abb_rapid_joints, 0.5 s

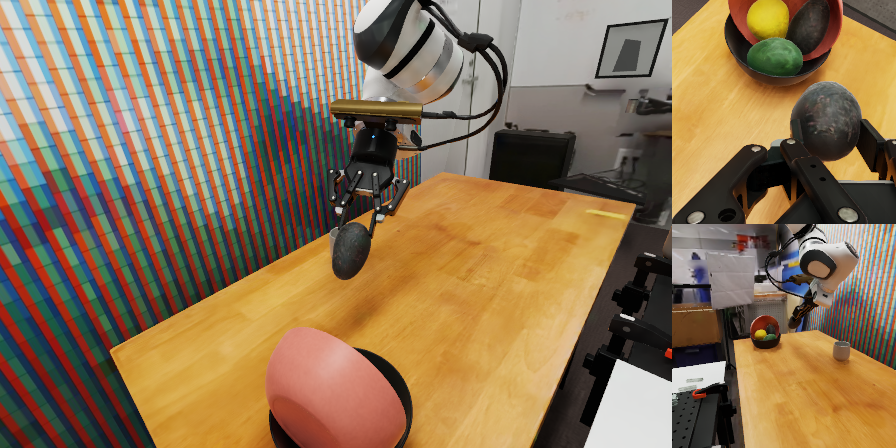R joints 18 31 3 -100 49 115 46, 537 374 186, -31 64 -71, 83 54 13, 45. Camera 188 685 424, 71 -55 -44, -64 -76 -8
MoveAbsJ [17.7,31.1,3.5,-100.2,49.0,115.3,46.5], vmax, fine, tool0;
g_MoveTo 44.7;

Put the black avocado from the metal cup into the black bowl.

MoveAbsJ [14.7,27.6,8.3,-112.8,66.2,116.5,41.0], vmax, fine, tool0;
g_MoveTo 4.8;
